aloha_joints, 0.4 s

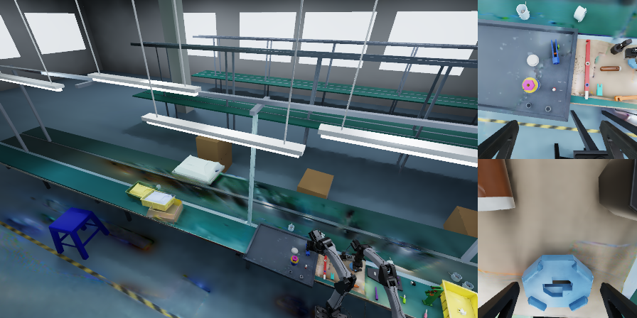R joints 25 142 124 -70 3 -63, 441 7 29, 4 -2 -100, 100 -4 4, 92. L joints 41 88 111 -88 20 37, 271 367 330, 51 1 -86, 0 -100 -2, 92. Camera -861 589 1754, 80 25 -54, 30 -95 0
[0.719, 1.543, 1.940, -1.536, 0.344, 0.653, 1.00, 0.444, 2.474, 2.160, -1.219, 0.045, -1.094, 1.00]

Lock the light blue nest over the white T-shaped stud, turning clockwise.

[0.719, 1.543, 1.940, -1.536, 0.344, 0.653, 1.00, 0.443, 2.476, 2.164, -1.224, 0.041, -1.095, 0.35]
